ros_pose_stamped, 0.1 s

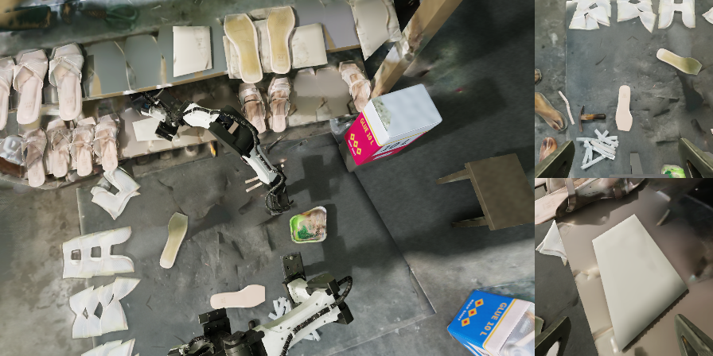R 407 -515 288, 65 -20 -73, -39 -91 -10, 93. L 278 230 514, 48 0 -88, -1 -100 0, 94. Camera 80 26 1294, -5 -23 -97, -98 19 0
right_pose: {position: {x: 0.4067, y: -0.5151, z: 0.2883}, orientation: {x: 0.908, y: -0.206, z: 0.365, w: 0.025}}
right_gripper: {position: 0.0932}
left_pose: {position: {x: 0.2777, y: 0.2297, z: 0.5140}, orientation: {x: -0.968, y: 0.004, z: -0.249, w: 0.000}}
left_gripper: {position: 0.0940}

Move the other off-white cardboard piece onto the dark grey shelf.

right_pose: {position: {x: 0.4127, y: -0.5165, z: 0.2830}, orientation: {x: 0.911, y: -0.189, z: 0.365, w: 0.018}}
right_gripper: {position: 0.0937}
left_pose: {position: {x: 0.2776, y: 0.2296, z: 0.5140}, orientation: {x: -0.968, y: 0.004, z: -0.249, w: 0.000}}
